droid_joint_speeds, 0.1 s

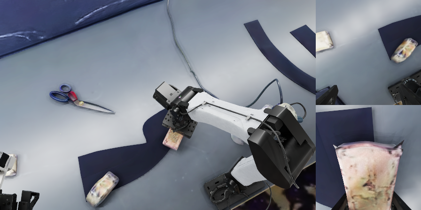R joints 20 91 53 -52 0 73, 241 -138 38, 1 1 -100, -79 -61 -1, 59. L joints 38 79 84 -88 16 67, 215 338 223, 25 -16 -95, -50 -87 1, 94. Camera 66 25 801, 35 -16 -92, -42 -91 0

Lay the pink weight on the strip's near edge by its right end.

[-0.01, 0.02, -0.05, 0.08, 0.00, -0.01, 0.74, 0.00, 0.00, 0.00, 0.00, 0.00, 0.00, 0.00]
